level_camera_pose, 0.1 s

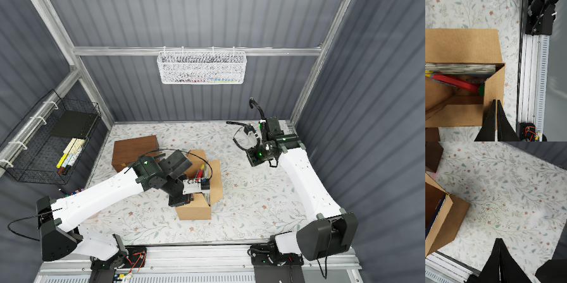R 161 644 450, -23 87 44, 88 0 47, 0. L -77 678 287, 42 91 2, 6 -1 -100, 0. Camera 877, 0 77 64, 100 0 0
R540661362477587544588500547000 L481669322542591502506499400000

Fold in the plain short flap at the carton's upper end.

L482677327542591503505501400000
